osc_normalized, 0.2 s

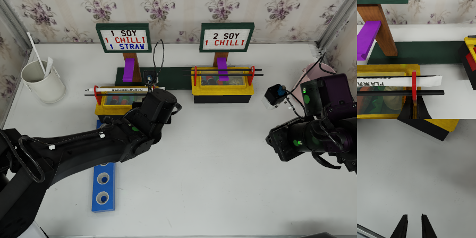R 254 -235 183, 39 19 -90, 44 -90 0, 17. L 418 65 105, 85 0 -52, 0 -100 0, 4. Camera 8 -9 717, 49 0 -87, 0 -100 0

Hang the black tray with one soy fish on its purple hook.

[0.000, 0.000, 0.000, 0.000, 0.000, 0.000, 0.59, 0.000, 0.002, -0.002, -0.001, 0.004, 0.000, 1.00]
